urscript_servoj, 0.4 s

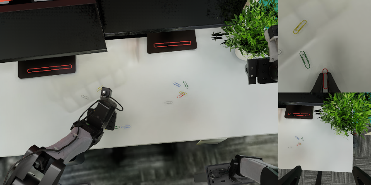R joints -14 77 100 -83 -5 -11, 281 -361 321, 48 -2 -88, -2 -100 2, 92. L joints -39 93 37 -5 -10 -18, 283 125 14, 48 -16 -86, -32 -95 -1, 8. Camera 4 37 1120, 29 -4 -95, -13 -99 0
servoj([-0.2370, 1.3459, 1.7369, -1.4556, -0.0792, -0.2005]) # right
rq_move(0) # right
servoj([-0.6796, 1.6201, 0.6515, -0.0890, -0.1708, -0.3178]) # left
rq_move(232) # left

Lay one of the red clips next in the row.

servoj([-0.6820, 1.5682, 0.7033, -0.2109, -0.1662, -0.3170]) # left
rq_move(255) # left
